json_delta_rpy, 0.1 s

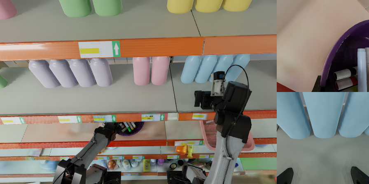R 279 -275 405, 83 1 -56, 0 -100 -2, 92. L 270 180 61, 51 9 -86, 57 -78 25, 7. Camera -106 3 984, 57 2 -82, 0 -100 -3

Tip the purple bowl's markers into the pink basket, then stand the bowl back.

{"left": {"position": {"x": -3.5, "y": -27.1, "z": 3.5}, "rotation": {"roll": -0.4, "pitch": -0.9, "yaw": -2.2}, "grip": 0.00}}
